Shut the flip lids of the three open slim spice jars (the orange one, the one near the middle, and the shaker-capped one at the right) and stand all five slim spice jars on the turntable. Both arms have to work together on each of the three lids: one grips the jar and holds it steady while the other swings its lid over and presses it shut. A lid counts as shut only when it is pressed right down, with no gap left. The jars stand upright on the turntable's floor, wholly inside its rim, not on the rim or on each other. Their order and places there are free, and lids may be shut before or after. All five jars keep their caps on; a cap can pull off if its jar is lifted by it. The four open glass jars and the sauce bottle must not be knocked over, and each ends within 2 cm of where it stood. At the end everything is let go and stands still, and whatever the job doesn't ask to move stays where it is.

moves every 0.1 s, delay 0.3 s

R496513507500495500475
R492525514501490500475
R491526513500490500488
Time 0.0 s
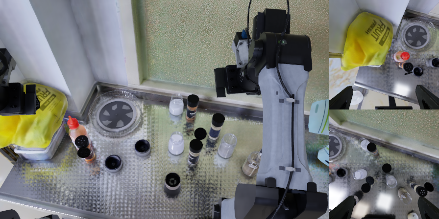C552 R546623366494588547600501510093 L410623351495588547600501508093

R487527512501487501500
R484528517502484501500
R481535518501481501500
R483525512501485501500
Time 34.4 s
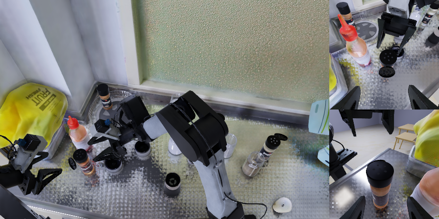C552 R442679348412525461459498591062 L423663333558558557571497430071

L491484508504496499500
L490484508503496498500
L491484508503496498500
L492486507503497499500
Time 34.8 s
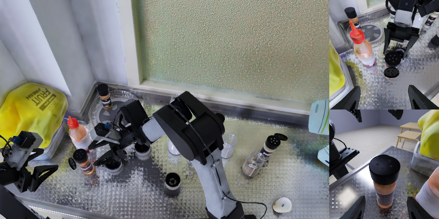C552 R442681346412525459458501591062 L421661334556557560573500431071

L494489506503498498500
L495490505502498499500
L496490506503499499500
L496490505
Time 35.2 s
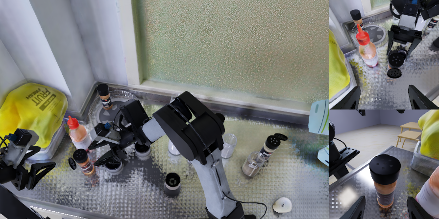C552 R442681346412526459458502591062 L419659335555556562575500433071

L496490505
L497493504
L498496503
L499498501
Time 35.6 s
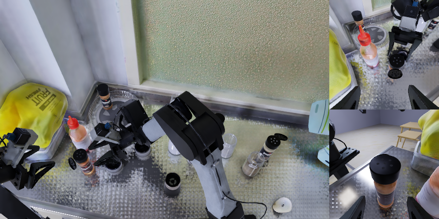C552 R442682346412526459458502591062 L419658335555555563575500434071

hold
hold
hold
hold
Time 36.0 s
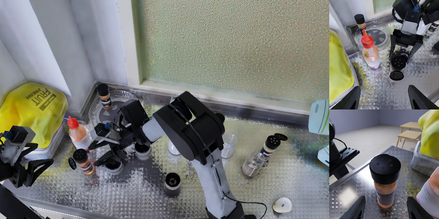C552 R442682346412526459458502591062 L418656336555554564576500435071

R493501496
R488502493
R485503492
R490505496
R493509500498502498500
R493510501499503498500
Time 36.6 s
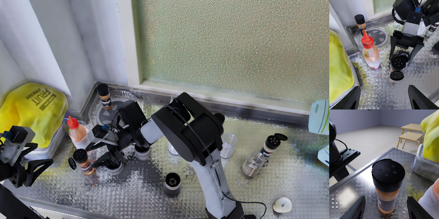C552 R440681344413525458456500590062 L418656336555554564575501434071

R492511500499502498500
R491510499
R491509500
R491508502
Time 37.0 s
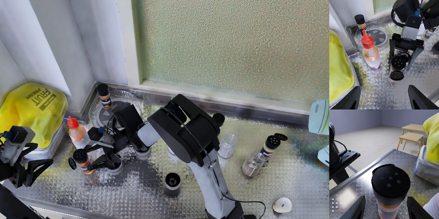C552 R437681342413524457456500590062 L418656336555554564575501434071

R492506503
R494504505
R495503506
R496502506
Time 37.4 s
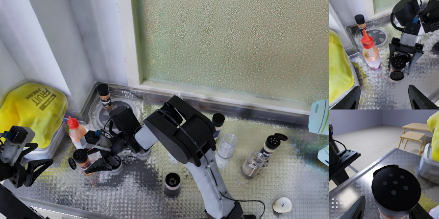C552 R435683340413525457456502590062 L418656336555554564575501434071

R496501506
R496501506
R496501505
R497499505
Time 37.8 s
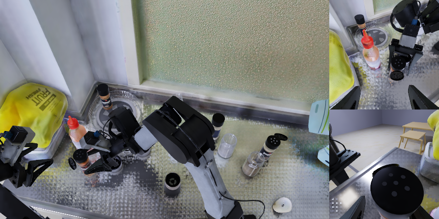C552 R435684340413525457456503590062 L418656336555554564575501434071

R497498504
R498497502
R499498501
hold
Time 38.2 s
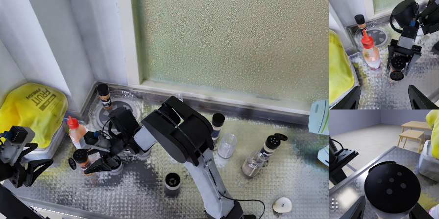C552 R434685341413526458457503590062 L418656336555554564575501434071

hold
R500500500500500500460
R500500500500500500460
R500500500500500500460
R500500500500500500463
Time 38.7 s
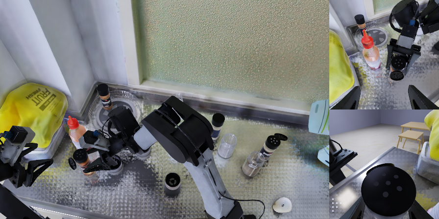C552 R434684341413526459458502591062 L418656336555554564575501434071

R500500500500500500463
R500500500500500500463
R500491500
R500482500
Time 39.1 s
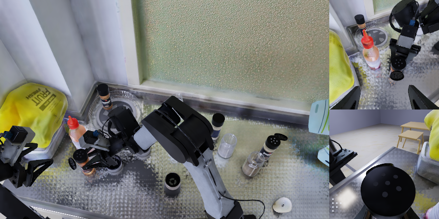C552 R434684341413526459458502591038 L418656336555554564575501434071

R500474500
R500466500
R499467501503500504490
R498471502504500505490
R499479500503500503490
R499482500503500503490
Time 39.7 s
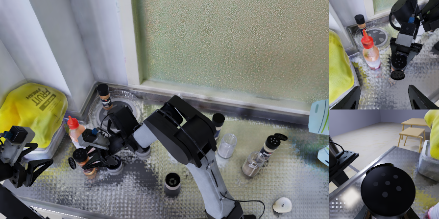C552 R434682341413528458458506591038 L418656336555554564575501434071

R499482500503499503490
R499482500503499503490
R499484500503499503490
R499490500502499502490
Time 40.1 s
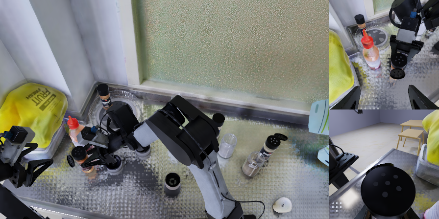C552 R434680341413527459459505591038 L418656336555554564575501434071

R500497499
hold
hold
R511492506500501501490
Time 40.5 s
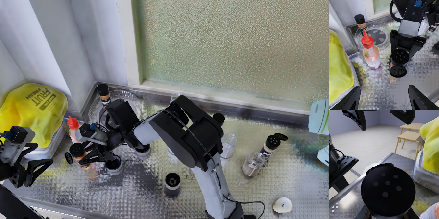C552 R434676342412526459459502591038 L418656336555554564575501434071

R521483514500503501490
R521482515501503501490
R525483524501505502490 L507504507499496500460
R527488527500506501490 L515508514498492500460
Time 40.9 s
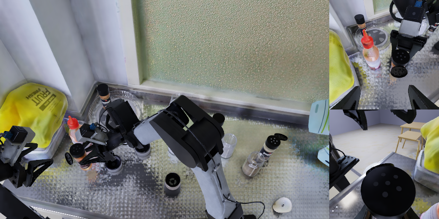C552 R434675341413527459458503591038 L418656336555554564575501434071

R529487532500507501490 L526511516495489497460
R521488524501505501490 L526511506491490490469
R518488527503505502490 L529515504488485487482
R520490531502506502490 L533519509489483489500
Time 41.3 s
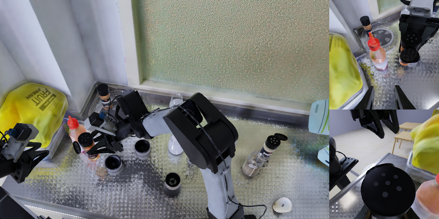C552 R440670347411526463462503593038 L417656340549555568576511436032

R524491538501508502490 L541519510488480490500
R519493530501507502490 L526519504486481488500
R518497529501506501490 L521523503485478487500
R520501532500507501490 L524523506490478490500
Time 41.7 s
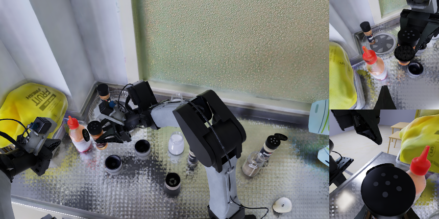C552 R447666357408527470470503595038 L428656346544553573580514442000

R522502540500508501490 L533524507492477491500
R518506532499507500490 L515520504492478493500
R516517530497506500490 L505525511494476493500
R516525532496506499490 L506531519498476495500
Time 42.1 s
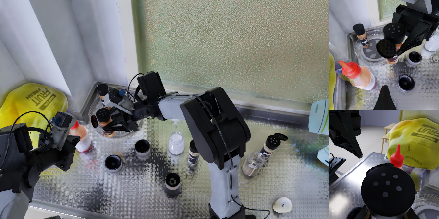C552 R453663367406526478477500597038 L441658349541552575586505449000

R518530539496507499490 L515537521499478495500
R517524531497506499490 L504536511495481497500
R513525524497505499490 L497537513496480497500
R510528520498503500490 L499534520501481497500
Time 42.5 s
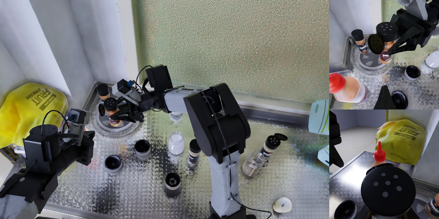C552 R456663375405525484483499598038 L448659354535547581592500461000

R510534521497504500490 L505539523502482497500
R510536516496503499490 L502550520499482499500
R509533510496502499490 L498546518499483499500
R506527506497502499490 L496539515500485499500
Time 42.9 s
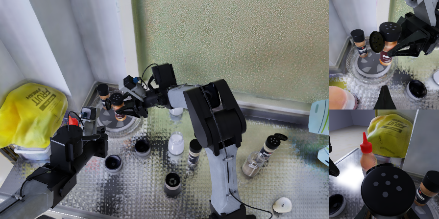C552 R459668385404525489488498599038 L455666364525542587597495475000

R505524505 L496532510500488500500
R506525504496501499490 L497525507500490500500
R507529502495501499490 L498517507501491500500
R507528502495501499490 L500510508502493499500
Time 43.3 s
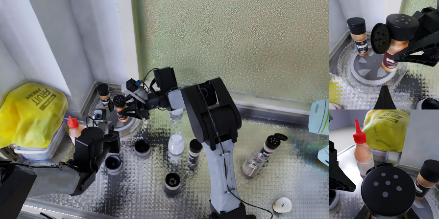C552 R460673387404525490490498599038 L457679373514540590599493488000

R507525502496501499490 L502505508503494499500
R507523502496501499490 L502503507503495498500
R507523502496502499490 L502503505503495499500
R507523502496502500490 L502504505503496499500
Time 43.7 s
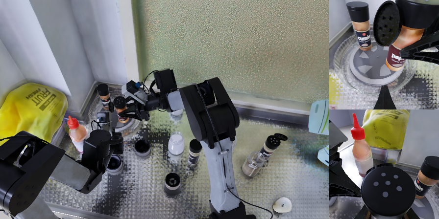C552 R460676387404525490490498599038 L456686375508541591600493495000

R507524501495502499490 L503504505503496499500
R508527498492502498490 L503503504502496499500
R508527498492501498490 L502501501501497499500
R508525498492501498490 L501498500502497499500
